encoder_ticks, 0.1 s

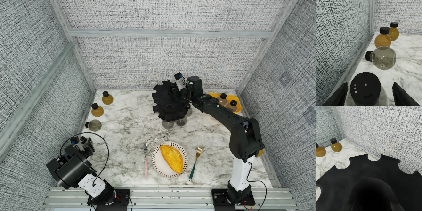R joints 25 113 94 -4 -15 -5, 518 -17 252, 69 61 -39, 66 -75 -1, 38. L joints 54 93 5 73 37 9, 261 488 93, 94 26 -21, 26 -96 0, 68. Camera -126 66 888, 63 0 -77, 0 -100 0
2327,3331,3118,1998,1872,1986,38,2665,3101,2103,2874,2471,2155,68

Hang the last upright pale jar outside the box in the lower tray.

2327,3331,3118,1998,1872,1986,32,2662,3109,2114,2891,2455,2141,68
